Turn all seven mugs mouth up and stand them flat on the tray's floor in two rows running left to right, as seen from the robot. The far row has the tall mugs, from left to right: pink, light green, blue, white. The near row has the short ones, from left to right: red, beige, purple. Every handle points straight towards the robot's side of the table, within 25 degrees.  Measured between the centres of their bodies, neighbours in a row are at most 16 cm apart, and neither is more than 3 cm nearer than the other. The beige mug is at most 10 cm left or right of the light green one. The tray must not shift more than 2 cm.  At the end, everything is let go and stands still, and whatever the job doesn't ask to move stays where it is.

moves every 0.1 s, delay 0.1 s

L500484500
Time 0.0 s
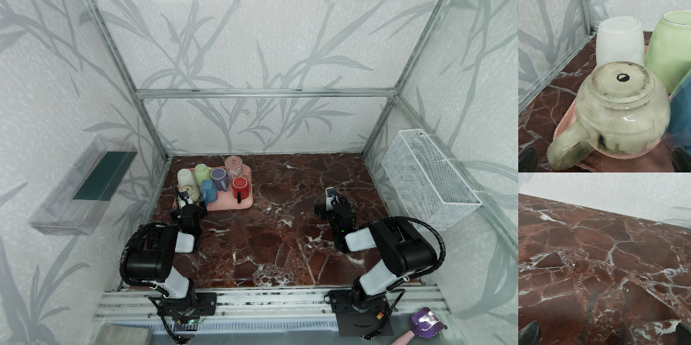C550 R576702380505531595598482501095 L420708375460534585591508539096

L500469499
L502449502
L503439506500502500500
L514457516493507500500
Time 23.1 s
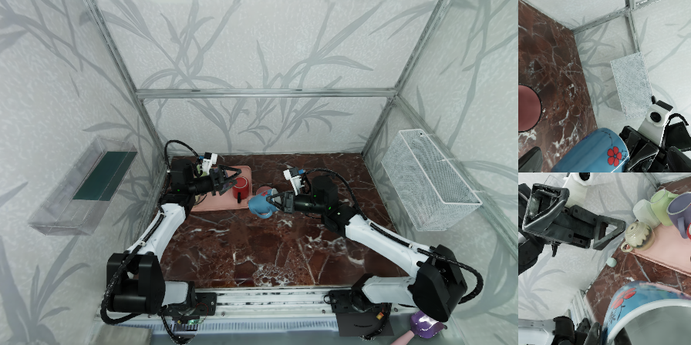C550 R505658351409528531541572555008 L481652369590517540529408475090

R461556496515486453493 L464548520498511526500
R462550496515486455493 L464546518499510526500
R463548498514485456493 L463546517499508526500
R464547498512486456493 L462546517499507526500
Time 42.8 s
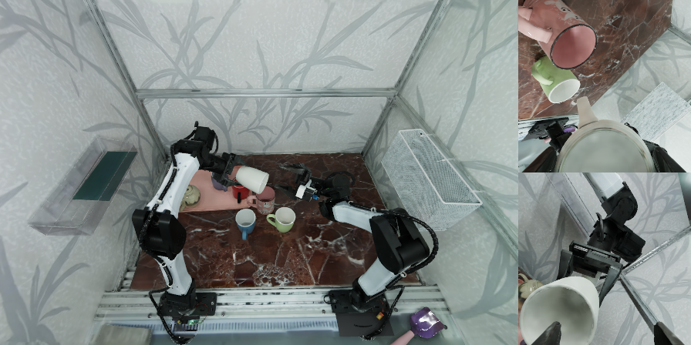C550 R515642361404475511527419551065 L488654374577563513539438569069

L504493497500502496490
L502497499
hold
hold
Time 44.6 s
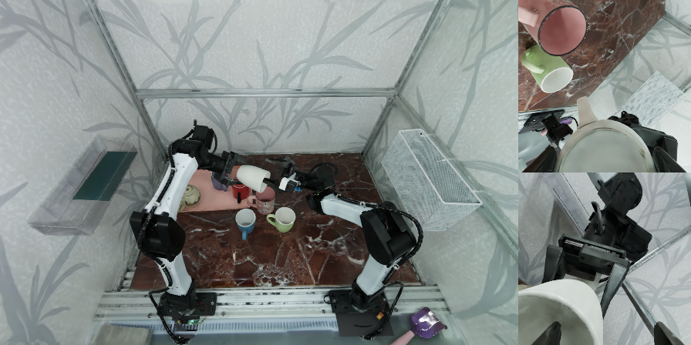C550 R503639367404475512528419551047 L489650372580559512537436568069

R497501498500500500460
R498500498501500500473
R500499499501501500484 L501502499
R501498499502500500492 L501504497497500501490
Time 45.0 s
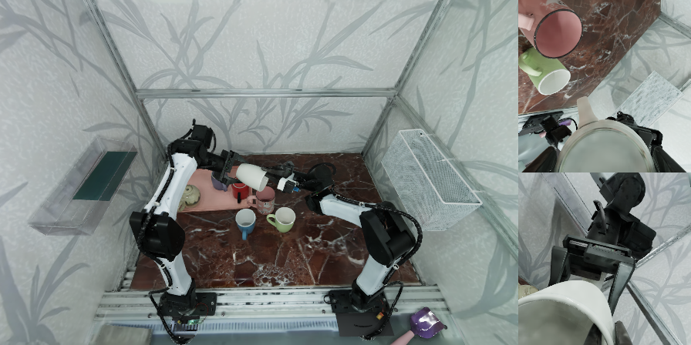C550 R501640367404476513527420553008 L489650373581558513536434566069

R501498499502501500492 L500504498497500501490
R501498499502501500492 L499503498497499501490
R501498499 L499503498497499501525
R501498499 L499503499498499501525
R511499496500502500492 L489503505498500501522
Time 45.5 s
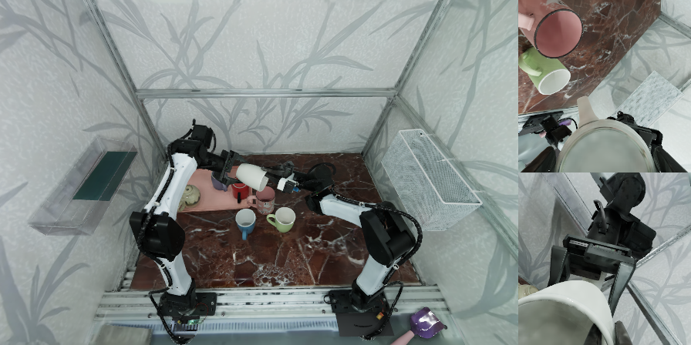C550 R501641367404476513527419553008 L489650373580558513536435567081

R521496491498502501493 L480502513
R529495496490509501493 L465511519504501508500
R534488504484516500493 L450526523507502515500
R534485513477522500493 L438545520513506527500
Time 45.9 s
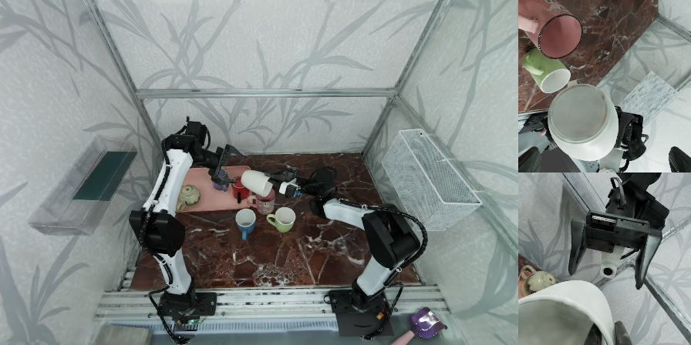C550 R506648367403483520525423559008 L483647375580559514537435566092

R532490521471526499493 L429557518518508538500
R531502527465528498493 L423563516522511546500
R532512531461530497493 L419566517524511550500
R532512532460530497493 L415560519528512552500
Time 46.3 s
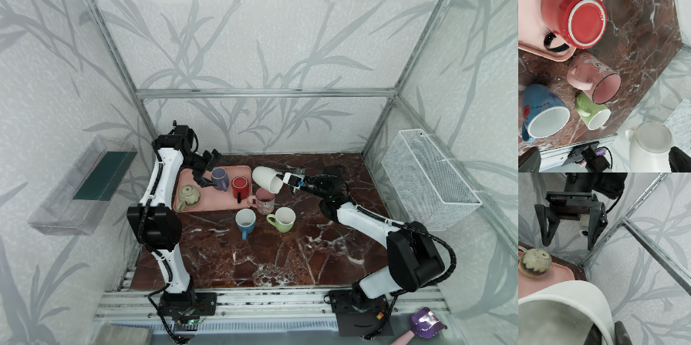C550 R514648373411498546538439569008 L464663379560577519558441556092

R533504531462531498493 L412551523532513553500
R533495529464531499493 L410545529535513554500
R533492526465531500493 L408543533535512554500
R532495525465531501493 L414537535533511551500
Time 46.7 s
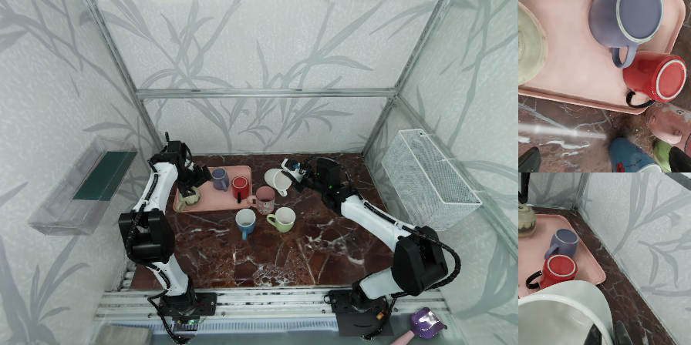C550 R523656384432531567556462574008 L442684379526591532586463536092

R531505526463531500493 L419528537532510548500
R531517526460532499493 L442509534526507536500
R531520523459532499493 L462493529520504525500
R530519519460532500493 L477482525515502516500
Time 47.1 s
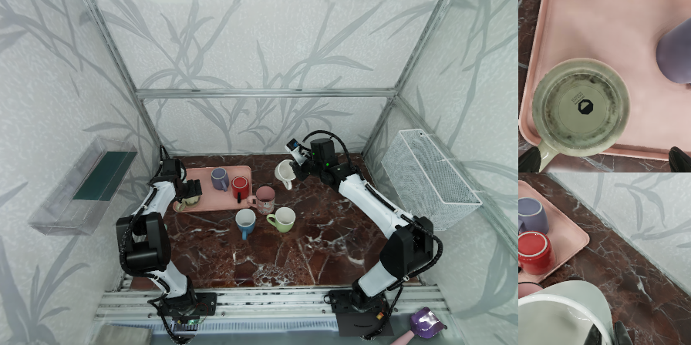C550 R533659396461563567577483561008 L422698384498586551597490520092

R530517515462532500493 L484485516511500511500
R524528508468527501493 L487490510508499509500
R518540501473522501493 L488492507506499508500
R510557492479515501493 L490494505504499506500
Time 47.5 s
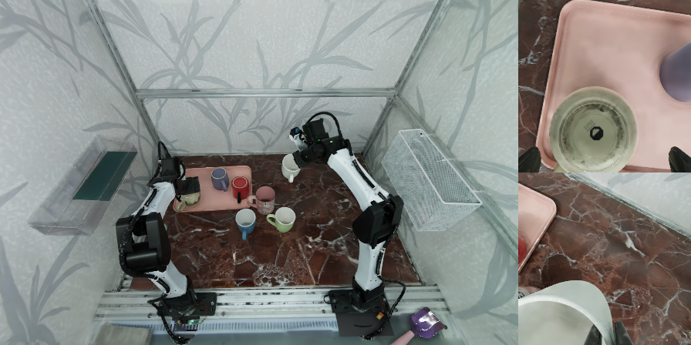C550 R541668404481583552591494542008 L420696388493582557598495518092

R502563493485509502493 L493498502502499503500
R497558498492506504493 L496501500
R493550505497505506493 L498502499
R491524512503504508493
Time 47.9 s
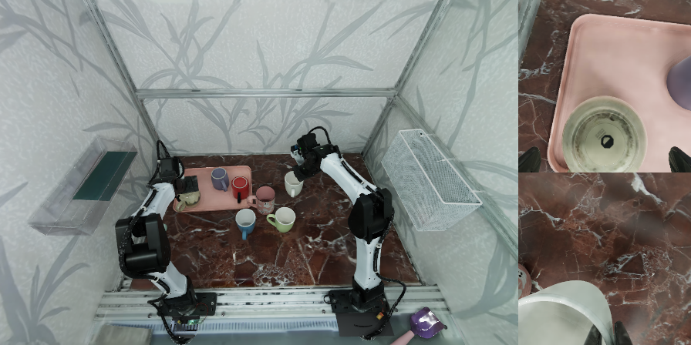C550 R544688399489592537592496538008 L418695389490580559598498519092

R489505515505504508493
R490494514505504508493
R491492511504504508493
R492493509503503508493
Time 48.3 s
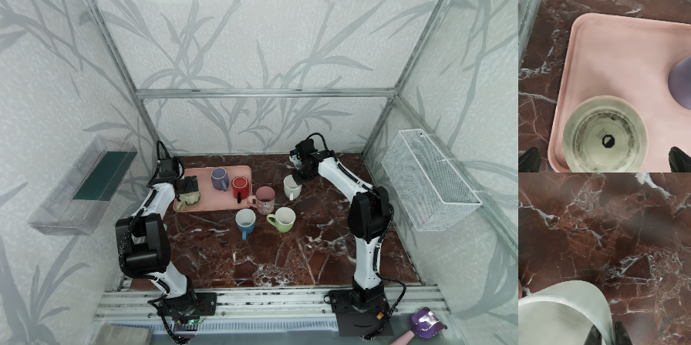C550 R544693400489592538593496537008 L418695388490580559598498519092

R492494507503503507493
R494495506502503506493
R494496504501502505493
R496497502500501504493
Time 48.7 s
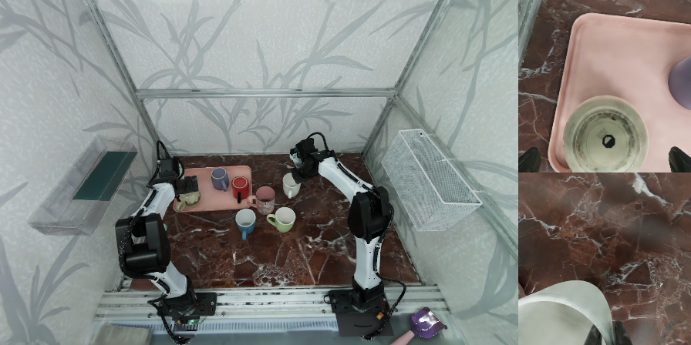C550 R543692402487590541594498535008 L418695388490580559598498519092

R497498501
R499498501
R499498501
R500498501
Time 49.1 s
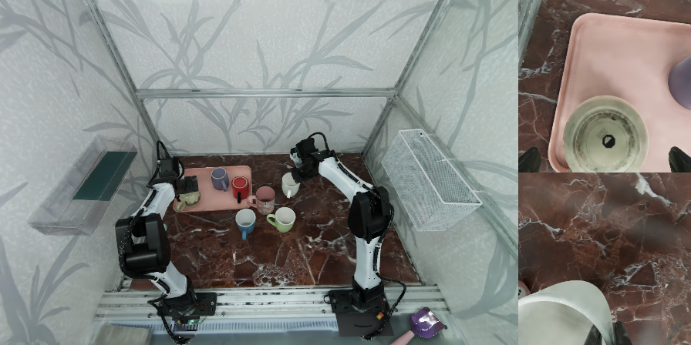C550 R542692402484590541594501534008 L418695388490580559598498519092

R500498501
hold
hold
hold
